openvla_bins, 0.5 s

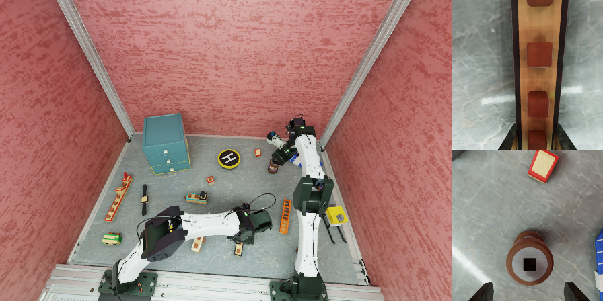R 253 38 981, -23 42 88, 73 -52 44, 64. L 62 354 844, 3 50 87, 98 17 -13, 31. Camera 896, 1 -64 -77

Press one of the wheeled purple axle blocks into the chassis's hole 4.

126 127 126 127 143 147 190 128 117 113 128 129 127 0
